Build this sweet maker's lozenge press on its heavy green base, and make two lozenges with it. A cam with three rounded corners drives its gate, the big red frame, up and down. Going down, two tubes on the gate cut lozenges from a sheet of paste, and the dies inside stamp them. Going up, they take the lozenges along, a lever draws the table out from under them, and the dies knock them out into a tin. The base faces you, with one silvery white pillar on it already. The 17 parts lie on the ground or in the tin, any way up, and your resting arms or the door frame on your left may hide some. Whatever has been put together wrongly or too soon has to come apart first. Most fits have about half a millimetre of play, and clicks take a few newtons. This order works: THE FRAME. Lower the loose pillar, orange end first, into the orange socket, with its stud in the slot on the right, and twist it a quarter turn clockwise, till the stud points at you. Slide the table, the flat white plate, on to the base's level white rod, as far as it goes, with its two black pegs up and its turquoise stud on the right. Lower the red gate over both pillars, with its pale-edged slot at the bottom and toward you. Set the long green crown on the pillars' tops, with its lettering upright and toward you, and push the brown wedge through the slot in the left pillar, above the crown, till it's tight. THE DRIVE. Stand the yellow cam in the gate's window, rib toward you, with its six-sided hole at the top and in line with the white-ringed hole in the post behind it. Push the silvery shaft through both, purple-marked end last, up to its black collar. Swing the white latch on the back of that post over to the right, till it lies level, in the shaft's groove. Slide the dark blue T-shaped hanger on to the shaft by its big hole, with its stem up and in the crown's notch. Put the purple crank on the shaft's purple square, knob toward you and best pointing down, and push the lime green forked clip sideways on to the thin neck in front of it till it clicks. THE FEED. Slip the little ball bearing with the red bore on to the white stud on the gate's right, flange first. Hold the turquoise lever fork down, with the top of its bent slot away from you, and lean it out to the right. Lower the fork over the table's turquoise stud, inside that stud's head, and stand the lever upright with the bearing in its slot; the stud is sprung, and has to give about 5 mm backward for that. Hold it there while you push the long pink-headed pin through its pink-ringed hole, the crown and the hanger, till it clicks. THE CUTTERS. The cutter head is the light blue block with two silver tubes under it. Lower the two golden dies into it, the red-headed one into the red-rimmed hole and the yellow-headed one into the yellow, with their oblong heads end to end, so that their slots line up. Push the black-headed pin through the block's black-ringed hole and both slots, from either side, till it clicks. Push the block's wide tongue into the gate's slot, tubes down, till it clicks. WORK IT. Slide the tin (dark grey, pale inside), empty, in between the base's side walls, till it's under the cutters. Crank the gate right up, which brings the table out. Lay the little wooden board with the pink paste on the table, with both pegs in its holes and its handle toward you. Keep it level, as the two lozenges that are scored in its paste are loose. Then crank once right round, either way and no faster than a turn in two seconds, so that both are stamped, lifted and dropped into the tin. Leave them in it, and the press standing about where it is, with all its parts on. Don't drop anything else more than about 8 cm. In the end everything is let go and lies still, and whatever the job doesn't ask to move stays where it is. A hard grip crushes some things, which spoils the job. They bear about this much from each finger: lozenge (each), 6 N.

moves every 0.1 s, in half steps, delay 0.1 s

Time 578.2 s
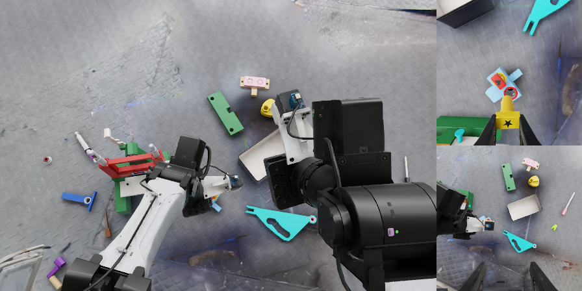C568 R528616289487588546596500527050 L493691290523597506520501402025

hold
R491526502498494499500 L483478508500490500490
R480554503496488499500 L467454513500480500490
R474578503495484496500 L457434519502472501490
R470584504495482496500 L442424521502462501490
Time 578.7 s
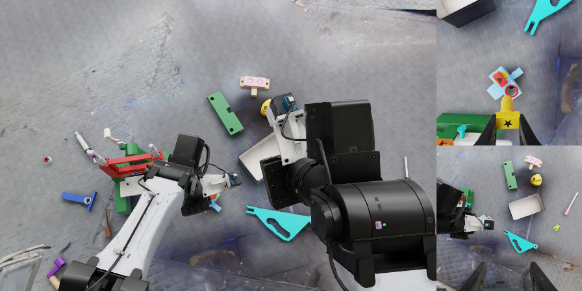C568 R526621289486589544596500530050 L491687291524597507523502403025

R470576510501480496500 L435430515498458499490
R471570513503480497500 L435442509496458501490
R471572513503480497500 L432452504493458502490
R471574513503480497500 L433454502493458502490
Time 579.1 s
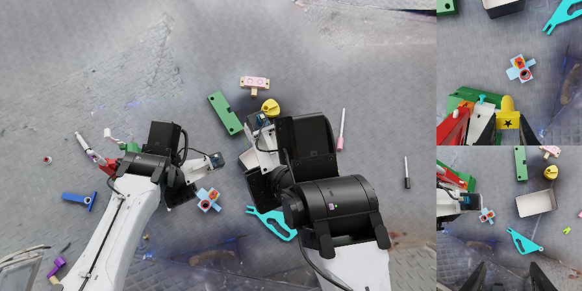C568 R521635289484591537592500539050 L482675295523596514540504408025

R472574511501480496500 L435454502494460500490
R470576510501480496500 L432454504496458501490
R470580512501480496500 L431456501496458501490
R470584512499480496500 L434460500496458501490
